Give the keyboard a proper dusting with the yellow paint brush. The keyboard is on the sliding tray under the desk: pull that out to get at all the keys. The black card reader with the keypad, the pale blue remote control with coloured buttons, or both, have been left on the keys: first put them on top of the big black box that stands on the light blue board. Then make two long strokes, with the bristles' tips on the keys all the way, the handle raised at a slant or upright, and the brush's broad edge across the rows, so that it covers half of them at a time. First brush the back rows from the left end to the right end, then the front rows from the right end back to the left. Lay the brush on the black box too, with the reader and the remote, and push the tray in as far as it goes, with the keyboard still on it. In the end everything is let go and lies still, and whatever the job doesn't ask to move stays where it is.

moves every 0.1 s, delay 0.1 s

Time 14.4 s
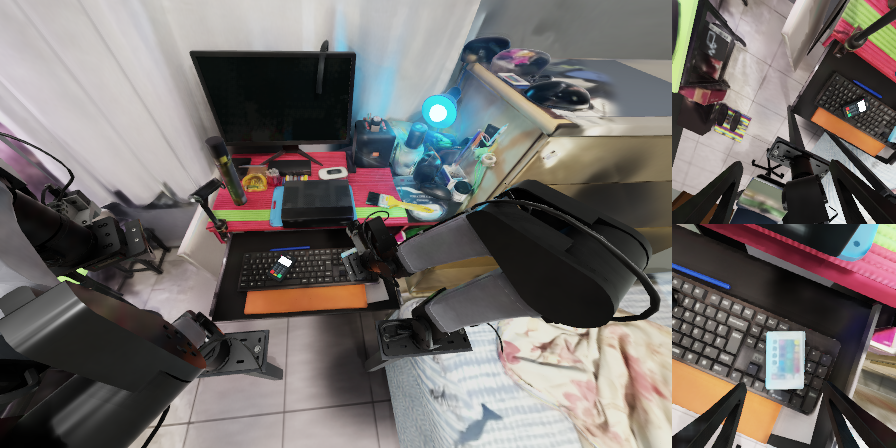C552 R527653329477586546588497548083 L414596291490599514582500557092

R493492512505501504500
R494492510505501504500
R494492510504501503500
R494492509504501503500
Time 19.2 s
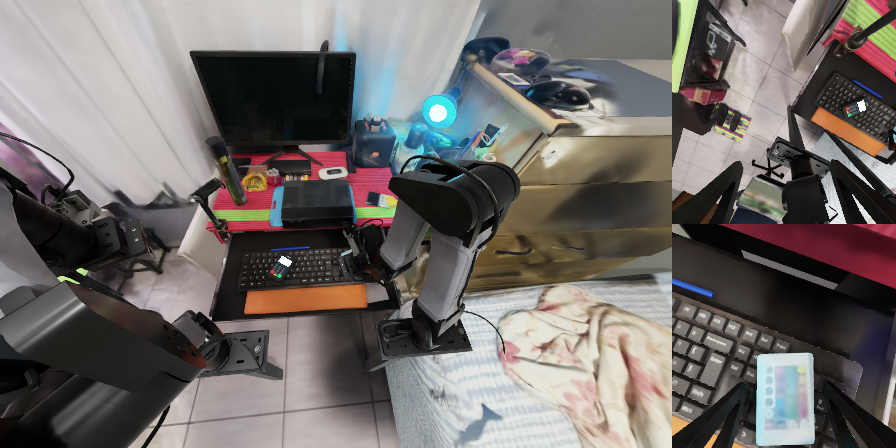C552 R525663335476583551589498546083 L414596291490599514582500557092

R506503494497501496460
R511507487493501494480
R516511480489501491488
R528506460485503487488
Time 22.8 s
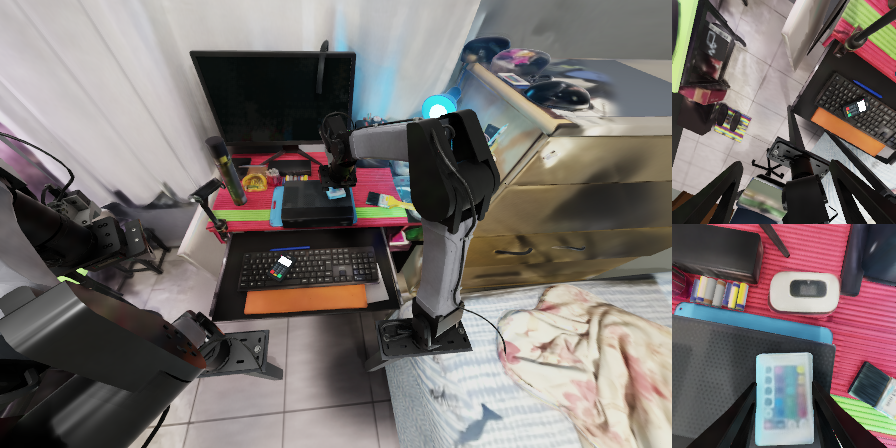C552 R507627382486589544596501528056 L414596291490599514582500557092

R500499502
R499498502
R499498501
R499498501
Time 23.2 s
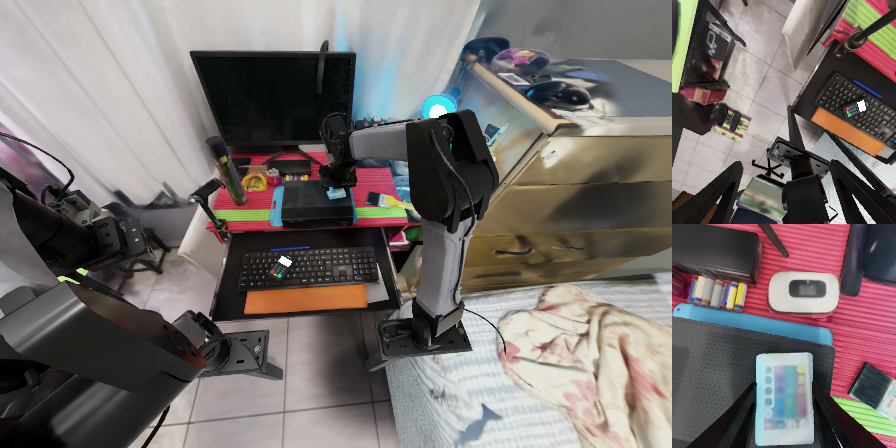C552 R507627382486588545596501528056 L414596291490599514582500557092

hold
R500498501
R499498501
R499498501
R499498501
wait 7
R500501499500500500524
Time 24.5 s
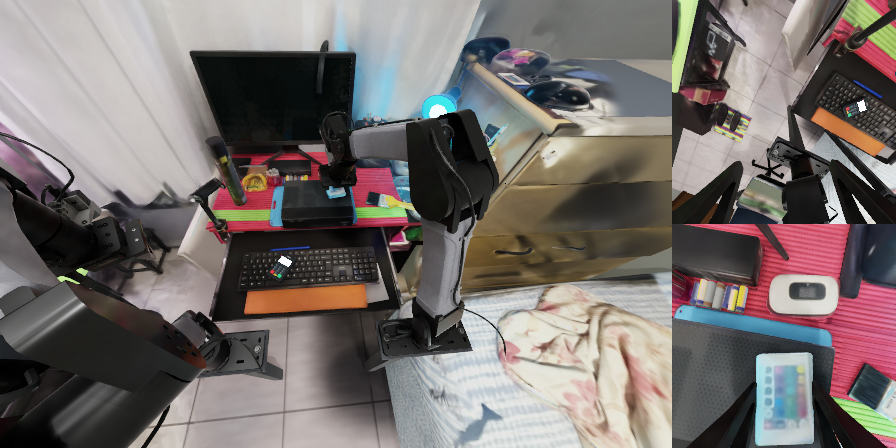C552 R507626382486588545596501528056 L414596291490599514582500557092

R501500499500500500524
R501499499500500500517
hold
R506476484498501497500
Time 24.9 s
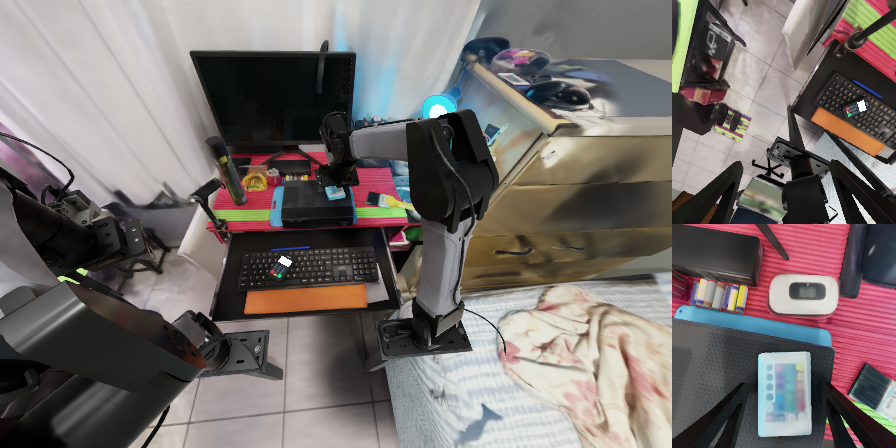C552 R507626382486588545596501528079 L414596291490599514582500557092

R512452469496502494500
R515431461498504495500
R518414458502506496500
R510421458506510498500
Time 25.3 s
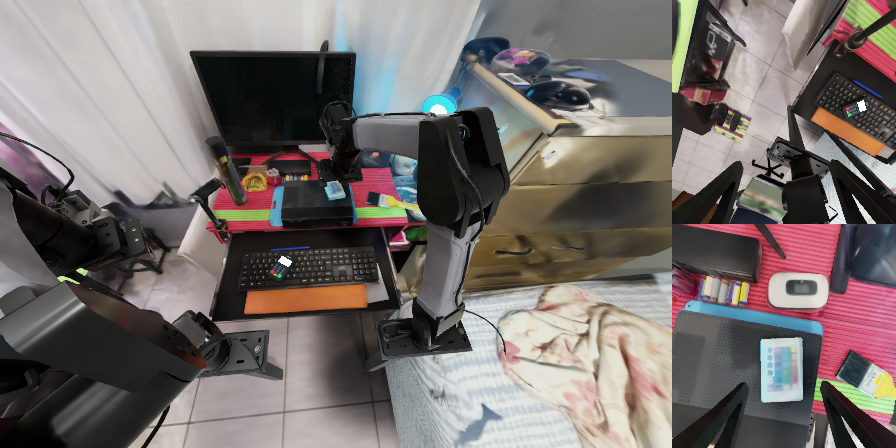C552 R509616378488589543596500527079 L414596291490599514582500557092

R504438459507514499500
R494478455504519500500
R487507454503523500500
R478537451501527500500
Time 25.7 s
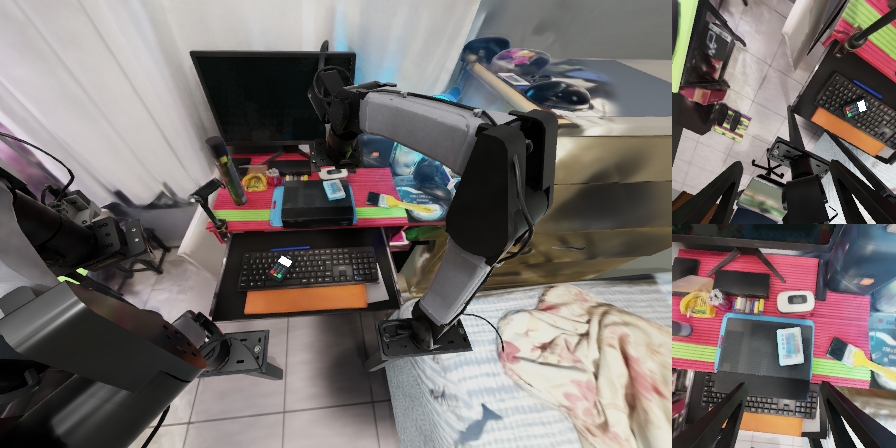C552 R505598368490585552598501518079 L414596291490599514582500557092

R471555451500530500500
R471555450501531499500
R474556449500532497500
R473555450500530498500
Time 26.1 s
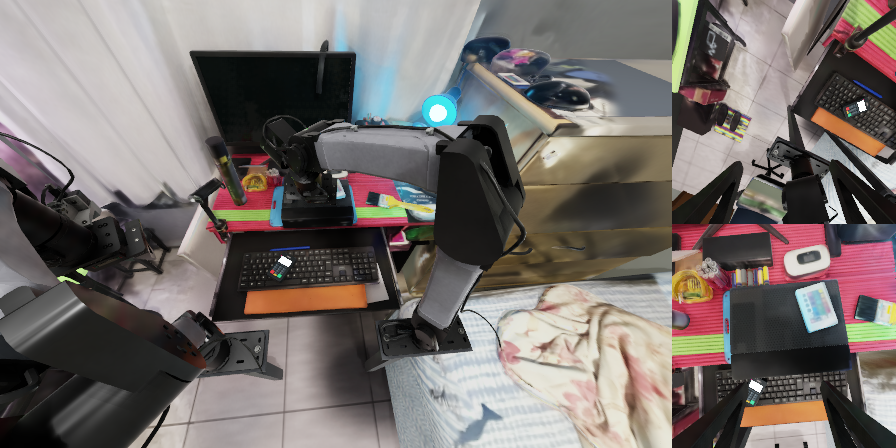C552 R489615348501587549600501496079 L414596291490599514582500557092

R470552451500528500500
R467551454500527500500
R465551455501527501500
R475550461502525499500
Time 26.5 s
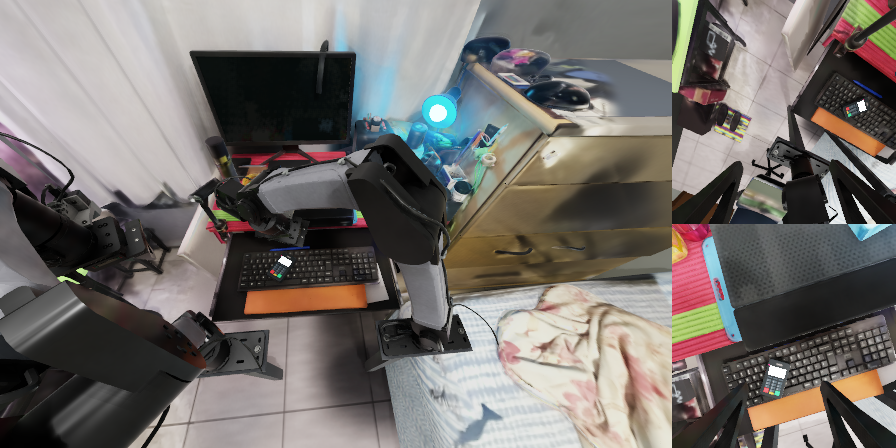C552 R474632334507589545597504477079 L414596291490599514582500557092

R487549466502523496500
R503537480502518494500
R512526492502513494500
R518515497502508494500
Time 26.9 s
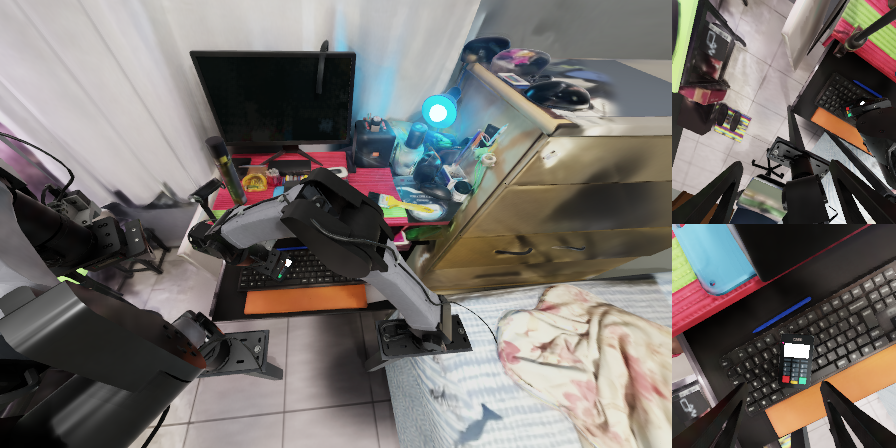C552 R464648325512590543592506460079 L414596291490599514582500557092

R517510499502505494500
R516508499502503493500
R516509499502502493500
R516508499502502493500
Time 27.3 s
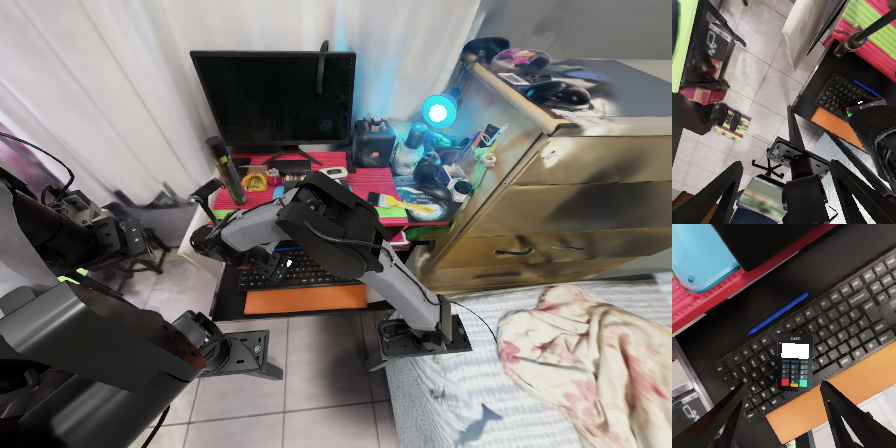C552 R464650325514590542590507456079 L414596291490599514582500557092

R516505499502502493500
R517504499502502493500
R517504499502501492500
R517504499502501492500
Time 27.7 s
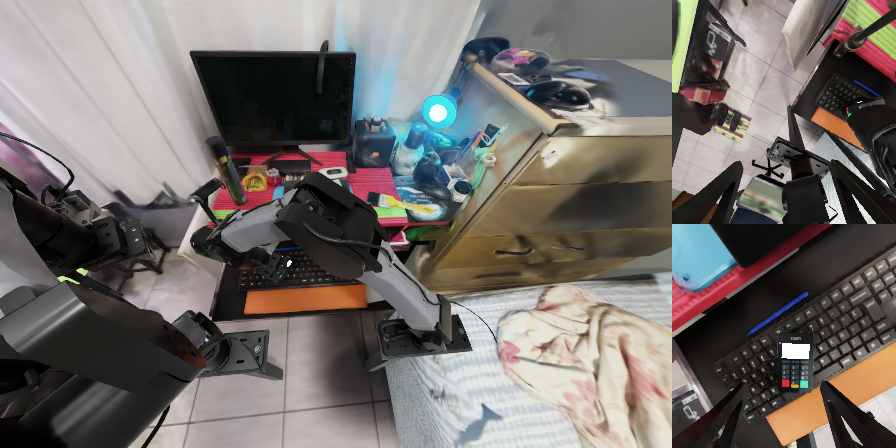C552 R464651325514590542589507456079 L414596291490599514582500557092

R517504499501501492500
R516503498501501493500
R514502497500500494500
R510501497500500495500
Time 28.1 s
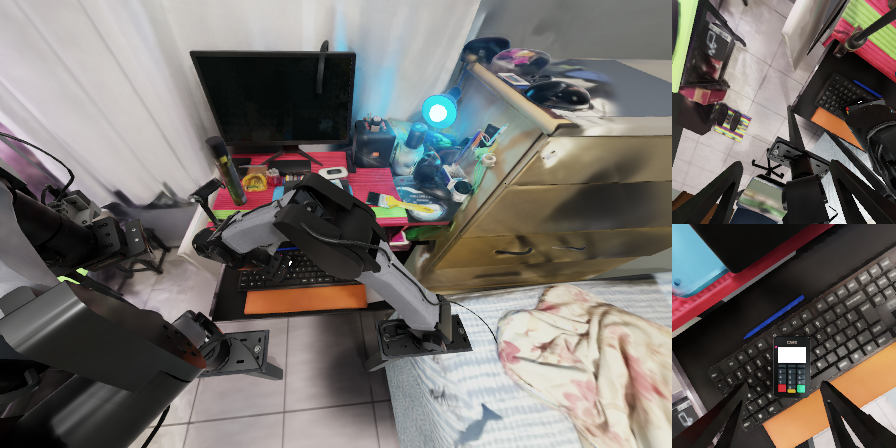C552 R467652325518588544589505455079 L414596291490599514582500557092

R506500498
R502500498
hold
R499501498
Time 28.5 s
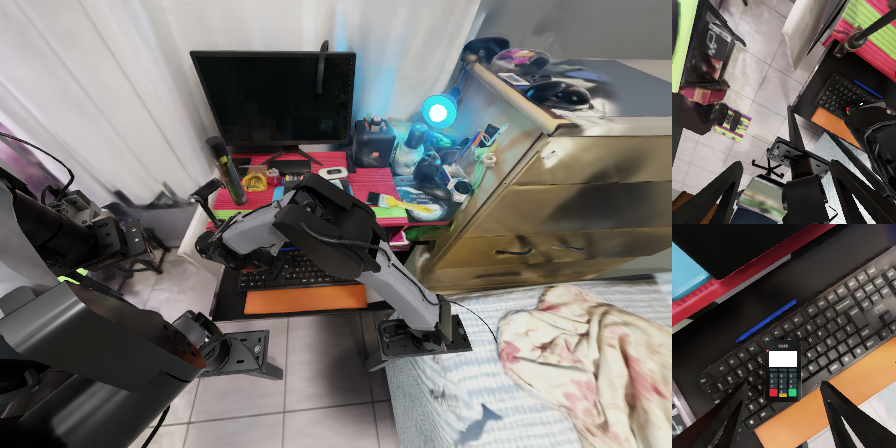C552 R469651325520588544589502454079 L414596291490599514582500557092

R498501499
hold
hold
hold
R498499500
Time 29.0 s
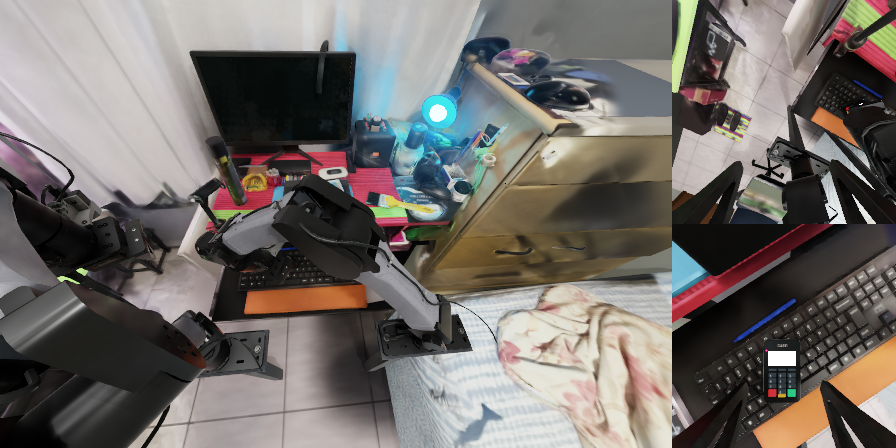C552 R469652325521588544589501455079 L414596291490599514582500557092

hold
R498499500
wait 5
R499507502
R500515504
R500524506500501501500
R500531508
R500528509
R500523508
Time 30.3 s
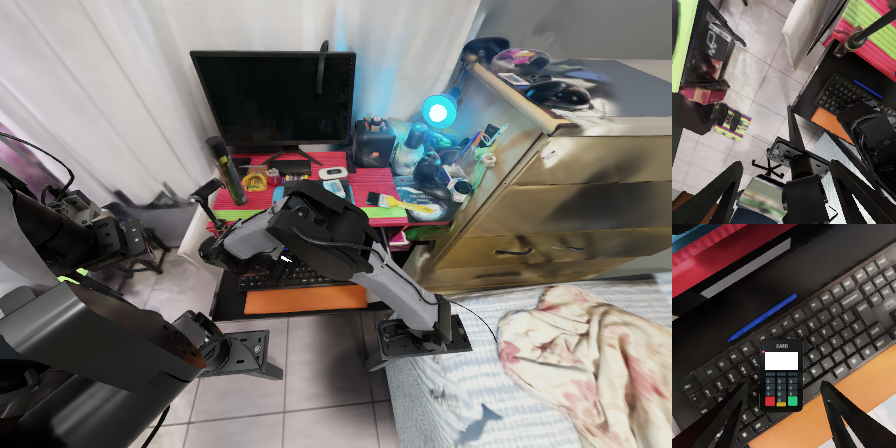C552 R469659325522587543589500455079 L414596291490599514582500557092

R499515507500501503500
R500511507500501503500
R501509507
R503509507
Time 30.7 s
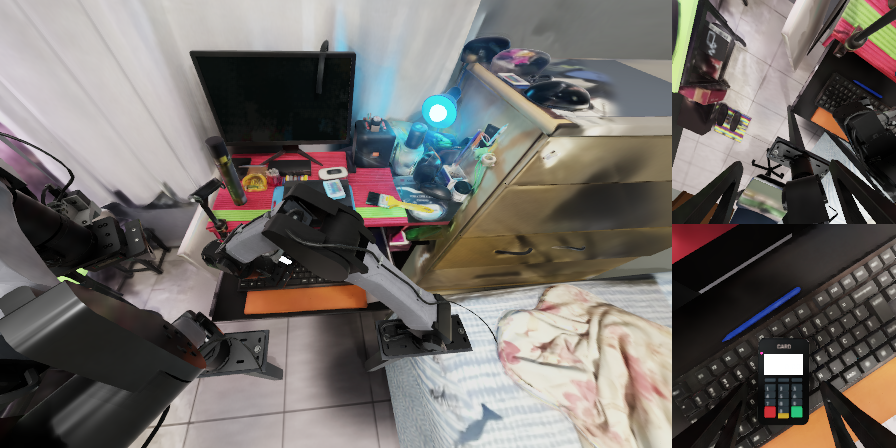C552 R468661325521588544589502455079 L414596291490599514582500557092

R503509506
R503508506
R503507505
R503507505
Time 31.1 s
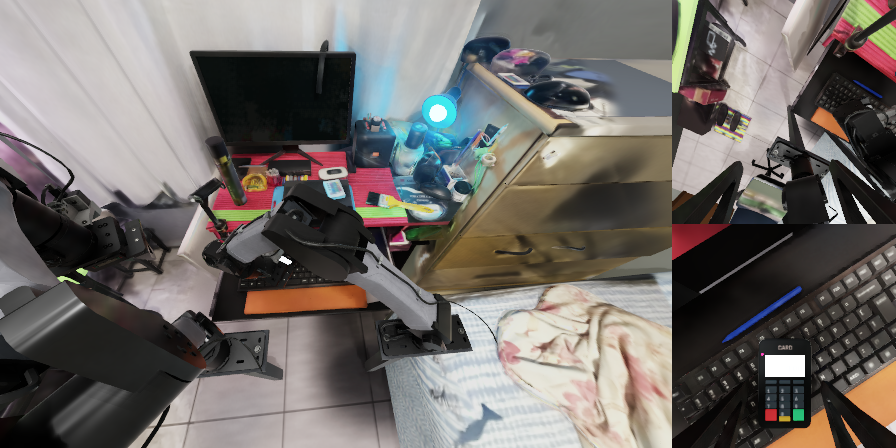C552 R468662325521588544589502454079 L414596291490599514582500557092

R503506505
R503506504
R502504502
R500502500
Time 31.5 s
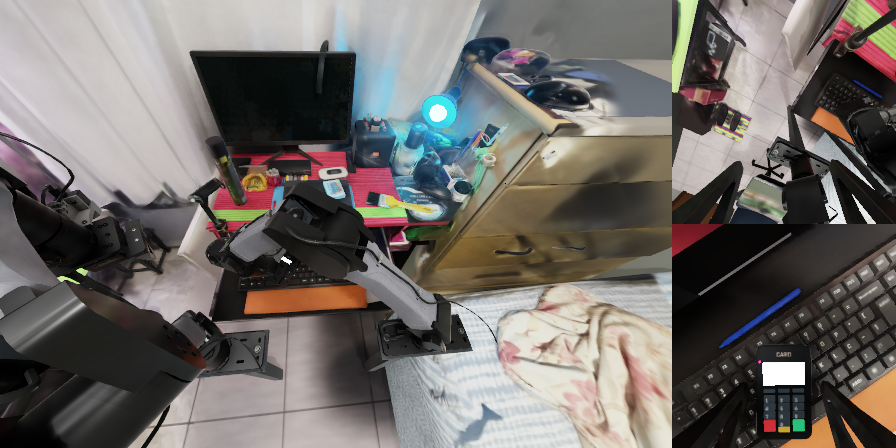C552 R469663327521588544588503453079 L414596291490599514582500557092

hold
hold
hold
hold
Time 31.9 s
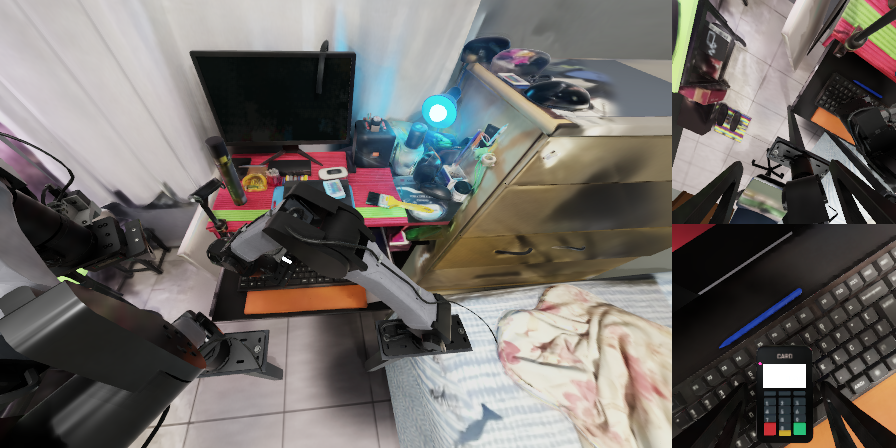C552 R469663327520588544589503454079 L414596291490599514582500557092

hold
R498495500500500499461
R496490500499501499461
R499490499499501497481
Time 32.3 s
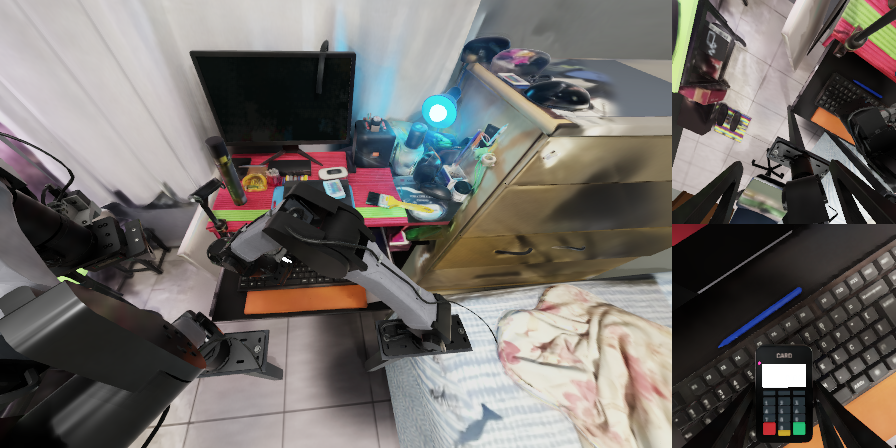C552 R469664327520588543589502454057 L414596291490599514582500557092

R503489497498501496487
R500468494500500498487
R495446490502499501487
R498433490502491501490
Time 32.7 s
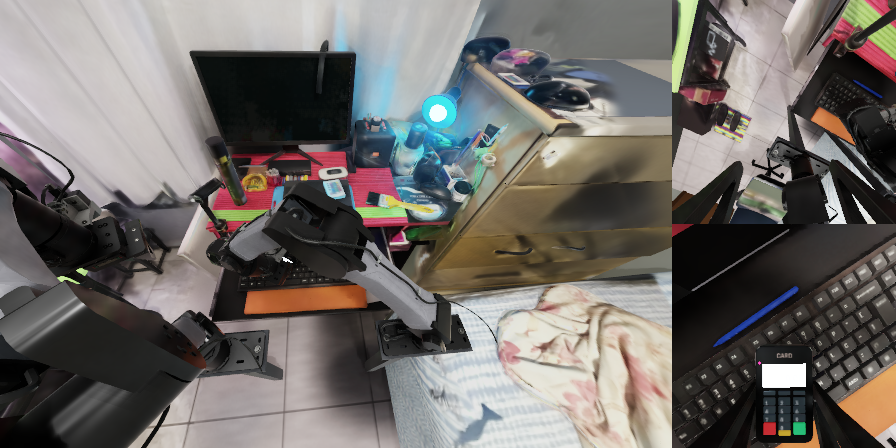C552 R471663325524588540589497454054 L414596291490599514582500557092

R499422491502485503490
R495419497503477507490
R494426503503473509490
R497435504502467507490
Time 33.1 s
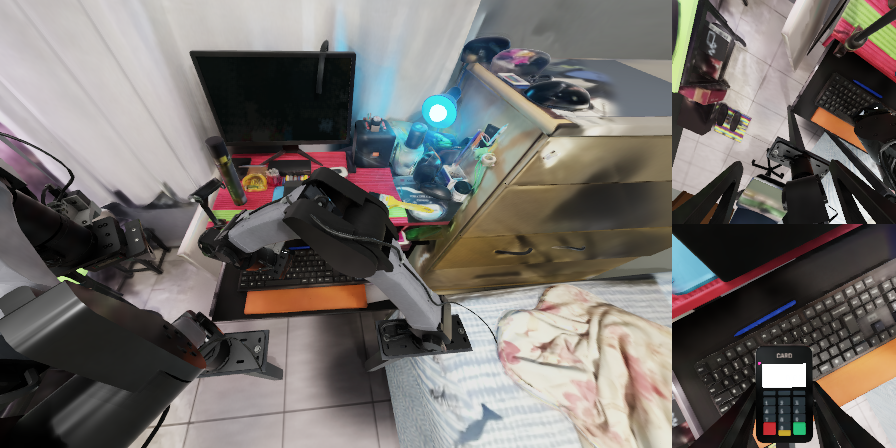C552 R472645323514589544595500469054 L414596291490599514582500557092

R498438504501463506490
R501437503501461505490
R503435504501460506490
R502436504502460506490
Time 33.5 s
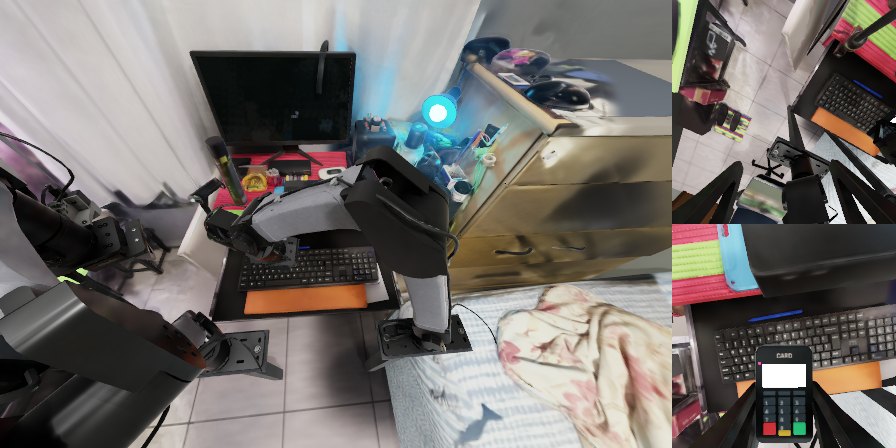C552 R476631322498591542600500505054 L414596291490599514582500557092

R502438504502459506490
R503445504501460505490
R508451503499461503490
R503449506500460505490
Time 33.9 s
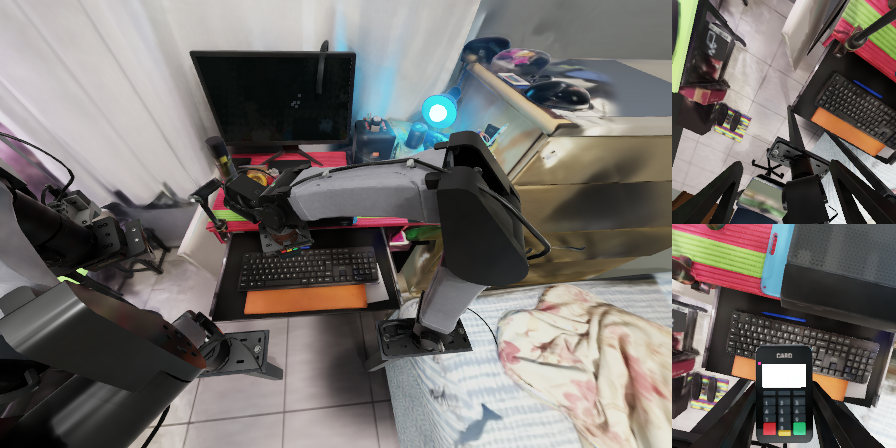C552 R480618324483592535592501540054 L414596291490599514582500557092

R498445509501459508490
R494452520500456509490
R491458531499453510490
R492468545499453510490
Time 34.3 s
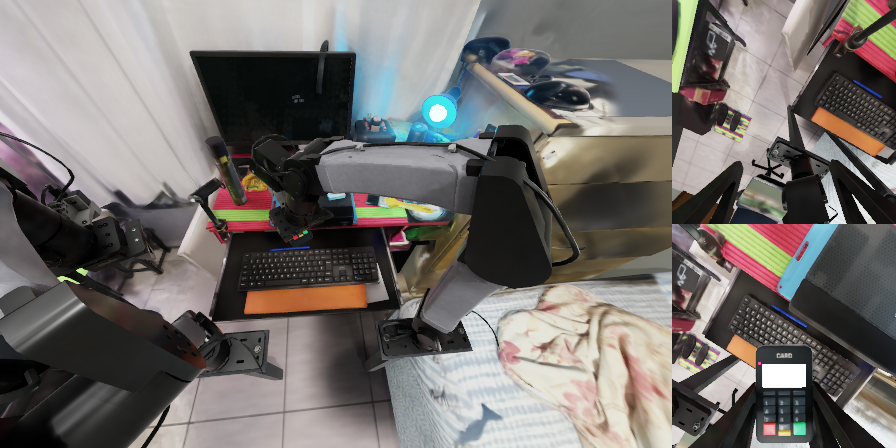C552 R484611331473594521572505570054 L414596291490599514582500557092

R494482552499453508490
R495495554497455506490
R496497553496456506490
R490495562501461508490
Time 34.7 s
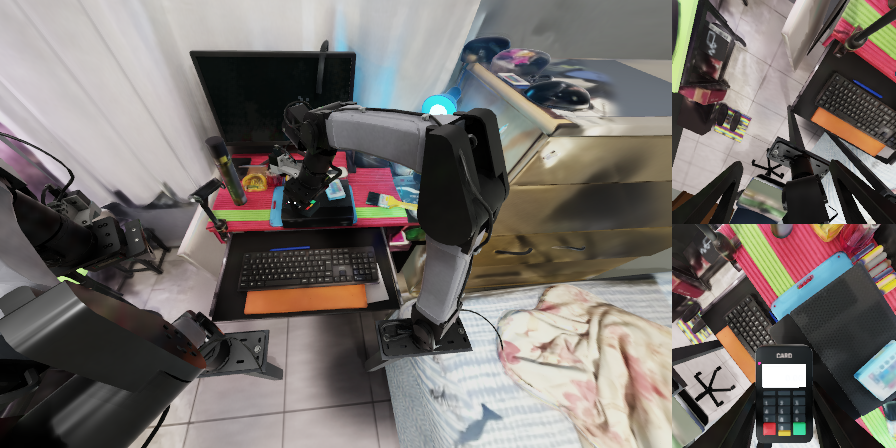C552 R485613350468594506546510588054 L414596291490599514582500557092

R486495569506466510490
R485500558507473510490
R486506544507479509490
R489508523503484507490
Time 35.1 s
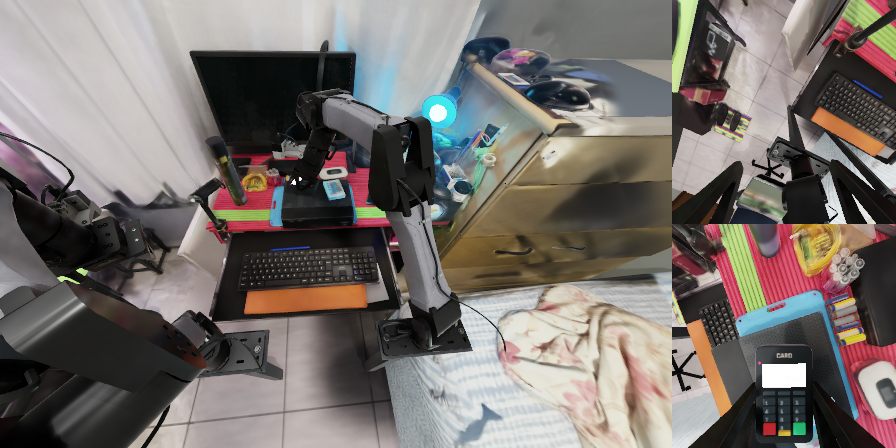C552 R483620377463593500518507598054 L414596291490599514582500557092

R490508513502488507490
R489503507501492507490
R489499505502495507490
R490495507502497508490
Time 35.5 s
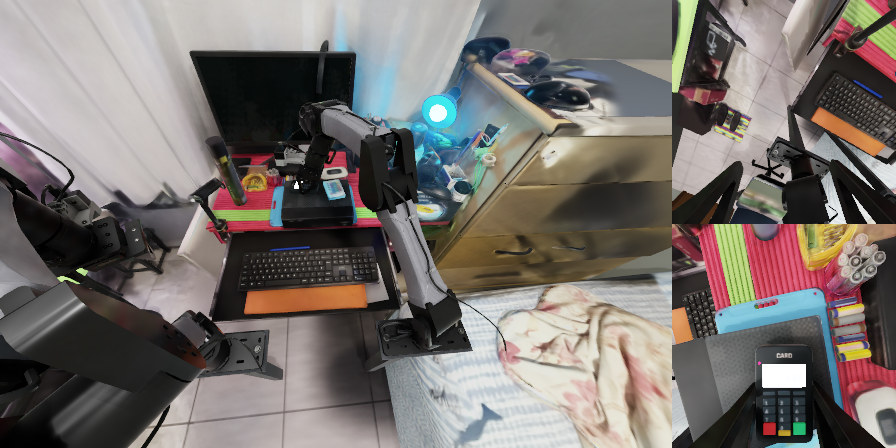C552 R483627379463593496509508599054 L414596291490599514582500557092

R490497506502498507490
R490498505501498506490
R491498505501499506490
R491498505501499506490
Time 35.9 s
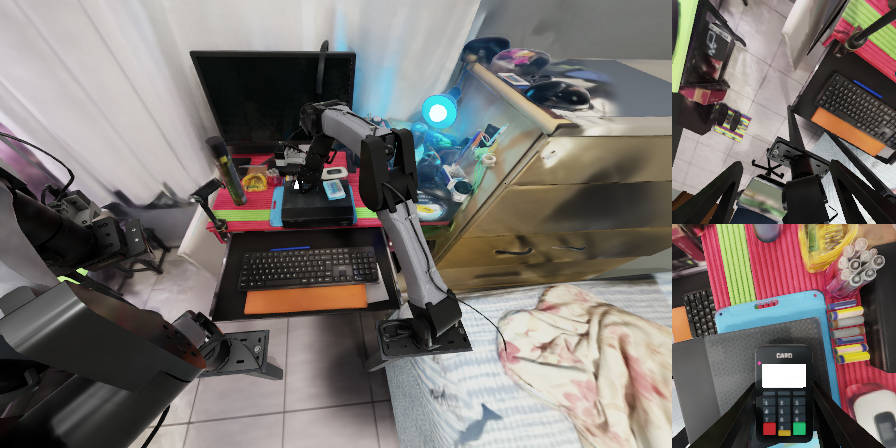C552 R482627380462592496507508599054 L414596291490599514582500557092

R491498504501499505490
R491498504501500505490
R492498504501500505490
R492498504501500505490
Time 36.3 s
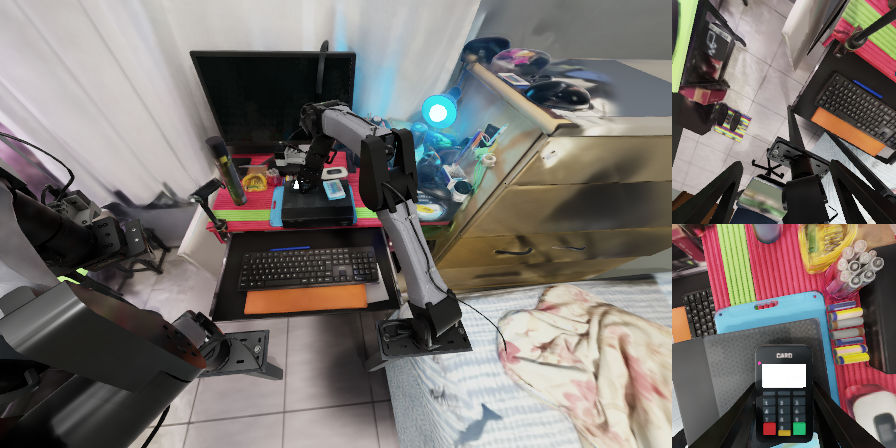C552 R482627380462592496507507600054 L414596291490599514582500557092

R493497503500500504490
R494497501500500503490
R496497501
R497496501
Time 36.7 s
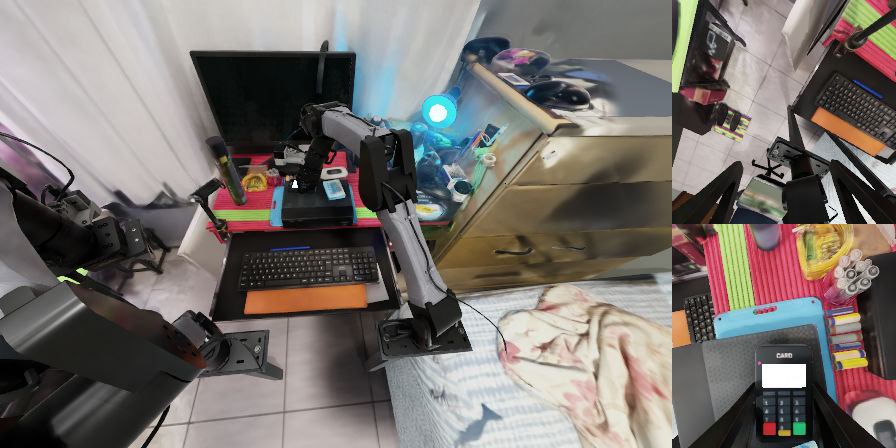C552 R481627381459591496506507600054 L414596291490599514582500557092

R498497501
R499497501
R500496500
R500496500
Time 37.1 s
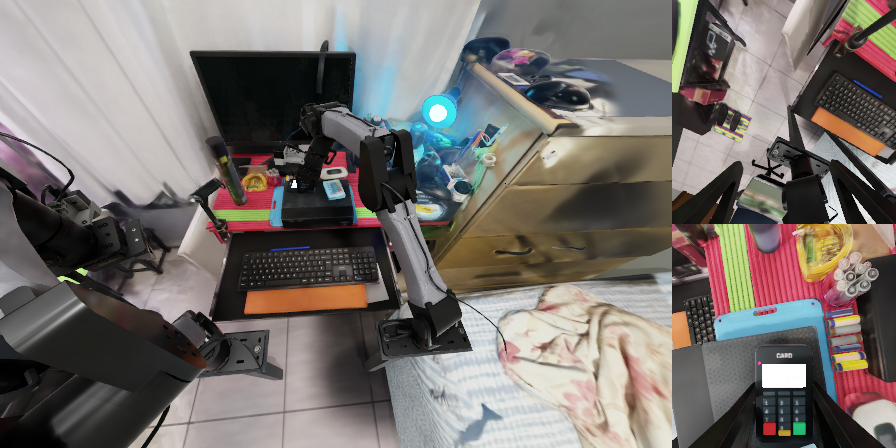C552 R480628381458591496506507600054 L414596291490599514582500557092

R500497500
R500497500
R500497501
R500497501
R500497501
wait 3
R500499500500500500523
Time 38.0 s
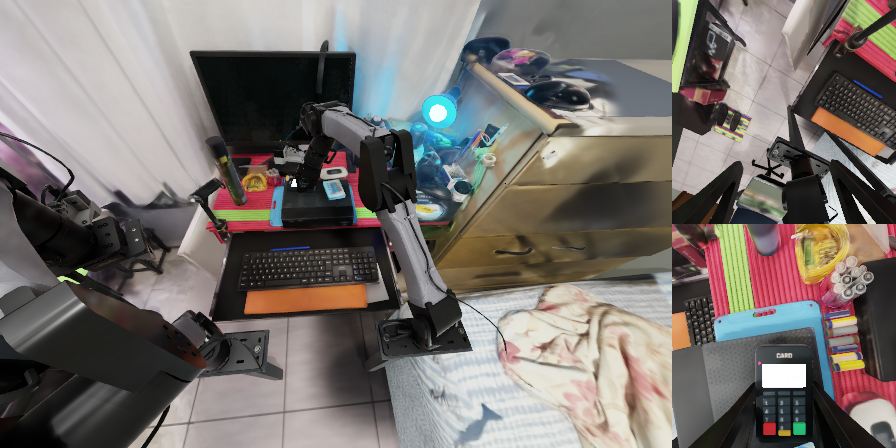C552 R480627381458591497506507600054 L414596291490599514582500557092

R501499500500500500523
R501498500500500500516
R501499499
R506473487497500499500
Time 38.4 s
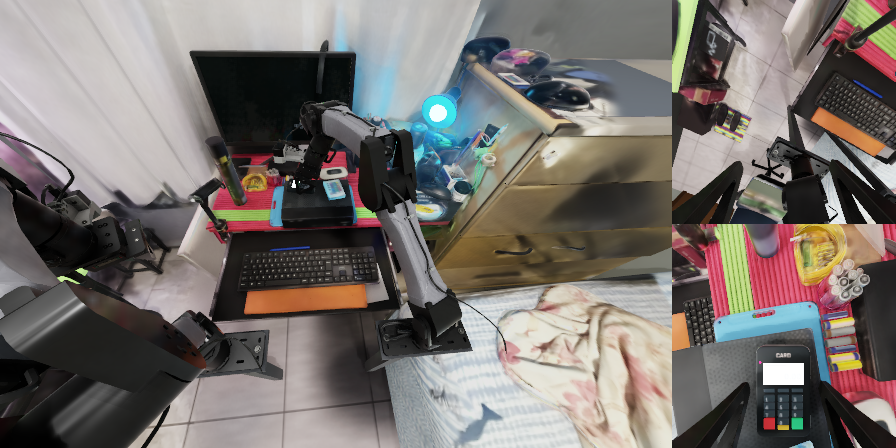C552 R480626382457590497506506600076 L414596291490599514582500557092

R511447475495500498500
R510431482501500502500
R506424493508500506500
R515445499510501509500
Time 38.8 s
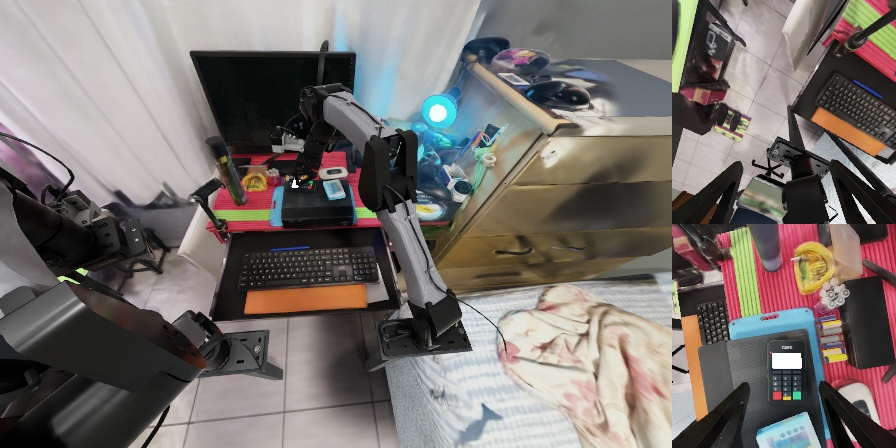C552 R480615381456590499506504600076 L414596291490599514582500557092

R524463504511502511500
R543481500509503511500
R549486504512503513500
R557492501512502513500
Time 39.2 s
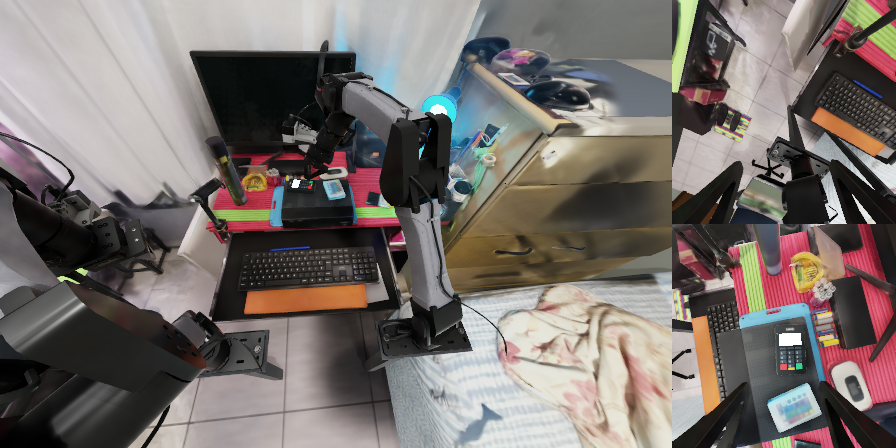C552 R491608378451587502511504599076 L414596291490599514582500557092

R561492497513501513500
R563494494513501513500
R565495491512501513500
R564497490511501512500
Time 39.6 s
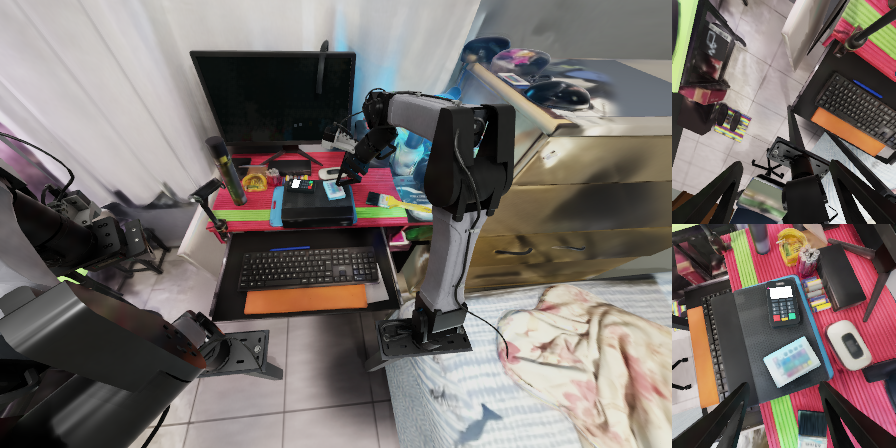C552 R514611376444582509520503598076 L414596291490599514582500557092

R563499488511501512500
R561503481507501512500
R559507473502501513500
R560510478503502512500
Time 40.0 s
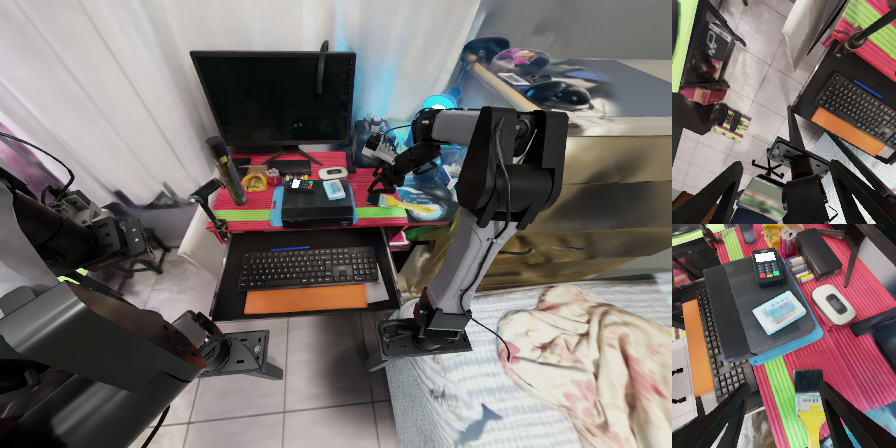C552 R542615374436575518530503595076 L414596291490599514582500557092

R562514482504503512500
R562518486504503510500
R560523488504503510500
R548524491503500509474
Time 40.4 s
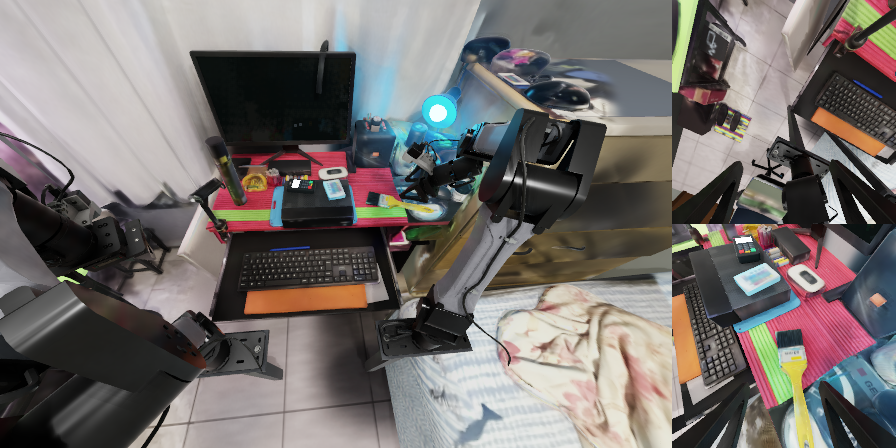C552 R567621373433568529540501592076 L414596291490599514582500557092

R538519496505499508474
R519514498504497507486
R506513497502496506500
R496508497500496505500
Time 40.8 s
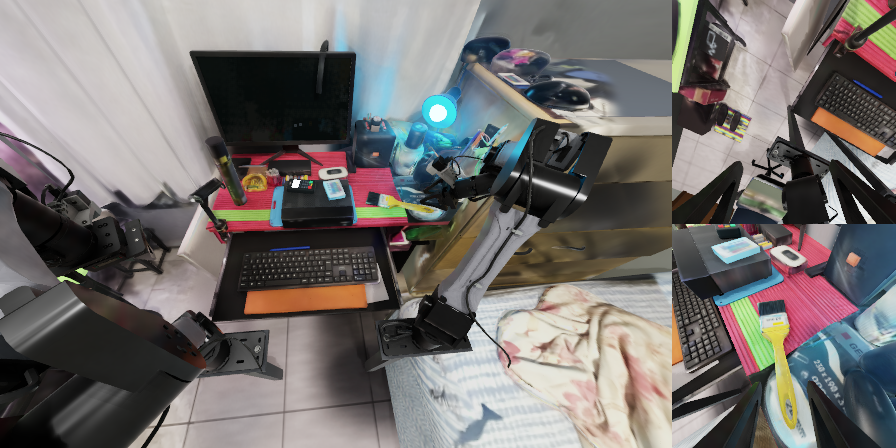C552 R579627374432565534543498590050 L414596291490599514582500557092

R495506496500497505500
R494503495499498505500
R494502495499498505500
R493501495499498504500
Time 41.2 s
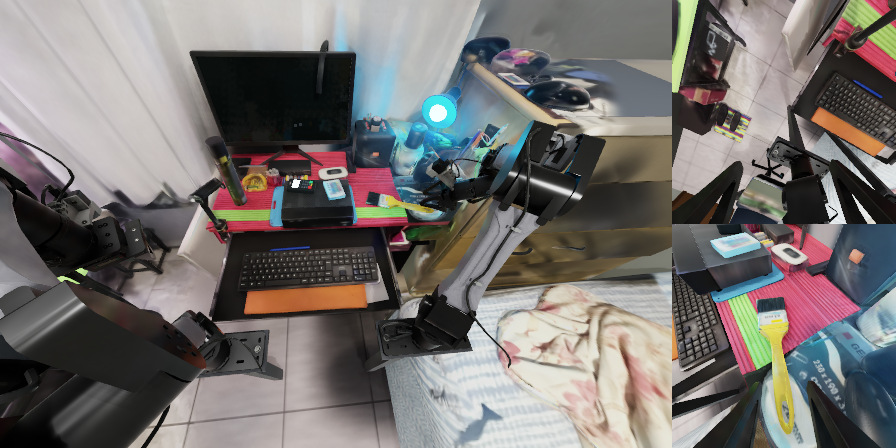C552 R580629375431564533541498591050 L414596291490599514582500557092

R493501494499498504500
R493500493499498504500
R493500493498498504500
R493501493498499504500
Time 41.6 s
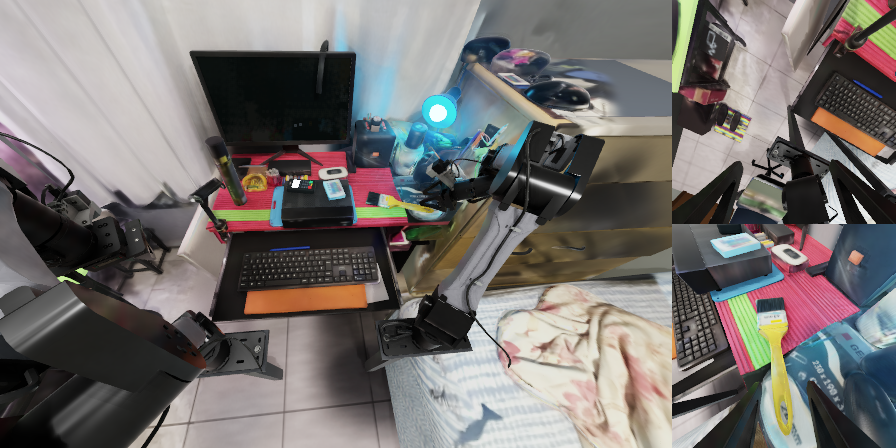C552 R580629375430563533540497591050 L414596291490599514582500557092

R494501494498499504500
R496501495498499503500
R497502496
R498502497
